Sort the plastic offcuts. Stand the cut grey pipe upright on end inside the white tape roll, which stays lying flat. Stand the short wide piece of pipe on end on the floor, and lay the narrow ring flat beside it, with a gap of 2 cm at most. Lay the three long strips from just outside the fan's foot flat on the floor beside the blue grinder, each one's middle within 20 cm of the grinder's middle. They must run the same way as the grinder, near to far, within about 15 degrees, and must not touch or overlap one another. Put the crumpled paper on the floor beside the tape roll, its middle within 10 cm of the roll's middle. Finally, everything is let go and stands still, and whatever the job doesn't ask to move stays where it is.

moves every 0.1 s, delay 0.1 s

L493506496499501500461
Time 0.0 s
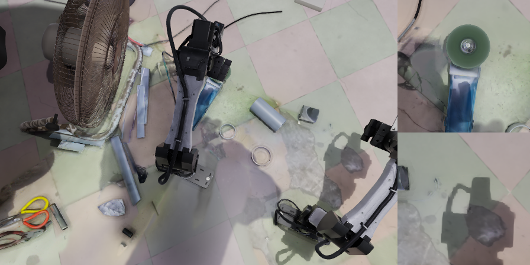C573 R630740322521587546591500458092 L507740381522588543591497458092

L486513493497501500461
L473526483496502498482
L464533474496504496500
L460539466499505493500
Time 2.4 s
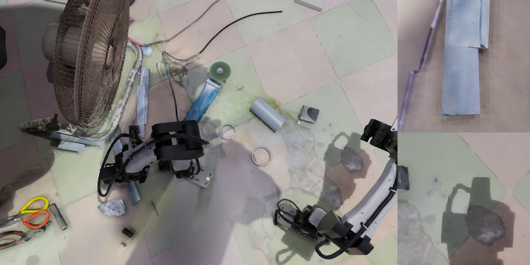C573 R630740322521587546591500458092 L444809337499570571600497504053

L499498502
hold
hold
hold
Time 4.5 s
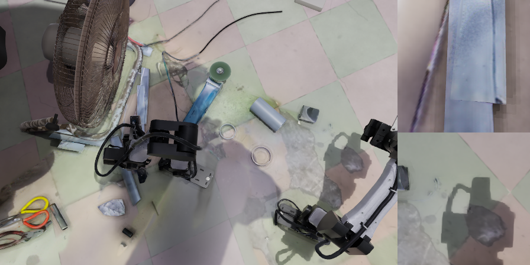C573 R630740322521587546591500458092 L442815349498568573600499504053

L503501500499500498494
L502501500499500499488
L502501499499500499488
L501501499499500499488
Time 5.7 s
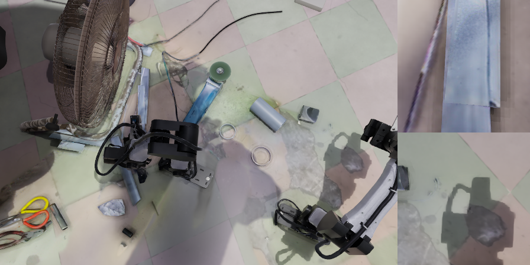C573 R630740322521587546591500458092 L444815349500569573600496504025

L508479508500512504500
L514481514502521506500
L518485519504528509500
L525490522505533510500
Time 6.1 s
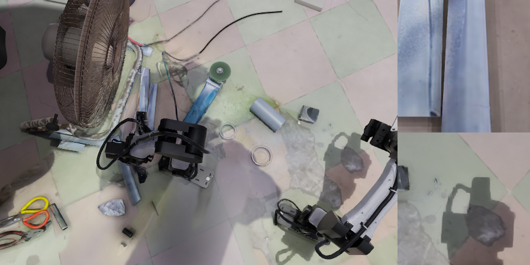C573 R630740322521587546591500458092 L453812351514570570599490490025

L528493523505535509500
L522498520505530507500
L516502517506525507500
L506503512505516506500
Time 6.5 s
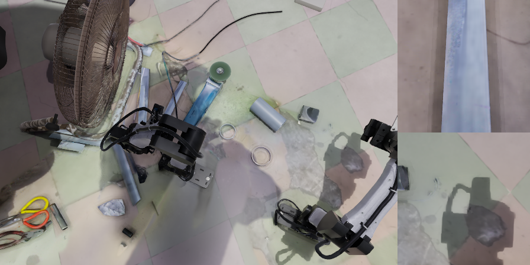C573 R630740322521587546591500458092 L465812356536570562590492457025

L499503509505509505500
L494501507505505504500
L494499506504503503500
L494497506504502503500
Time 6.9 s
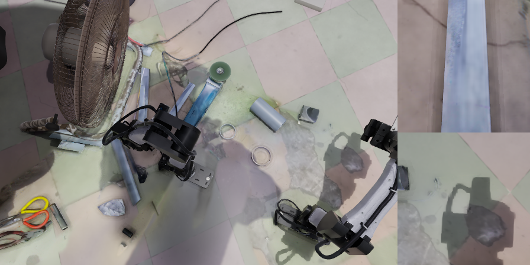C573 R630740322521587546591500458092 L467814358541570559585494448025

L494496506504502503500
L494496506504501503500
L494496506504501503500
L494496506504501502500
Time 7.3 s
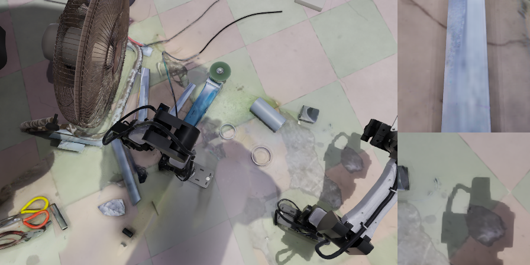C573 R630740322521587546591500458092 L467815358541570559585495447025

L495496505503501502500
L496496504503500501500
L498497503
L499498502
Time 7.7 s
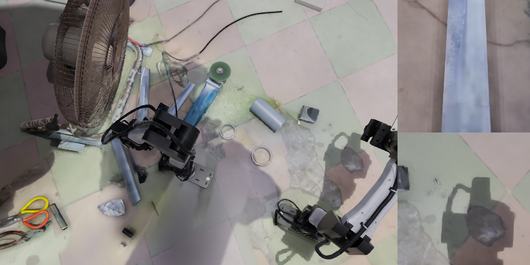C573 R630740322521587546591500458092 L466814359540570559584497446025

L499498502
hold
hold
hold
